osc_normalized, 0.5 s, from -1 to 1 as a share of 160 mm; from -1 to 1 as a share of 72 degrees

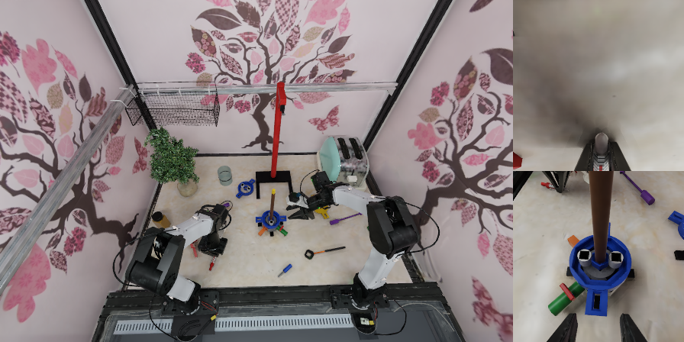R 304 -87 100, -4 80 -60, 100 6 0, 35. L 170 235 16, -15 4 -99, -27 -96 0, 11. Camera -127 63 894, 65 -1 -76, -3 -100 -1

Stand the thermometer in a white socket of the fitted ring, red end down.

[-0.289, -0.105, 0.075, 0.073, 0.016, 0.034, 0.18, 0.053, -0.007, 0.105, 0.000, -0.042, -0.014, 1.00]
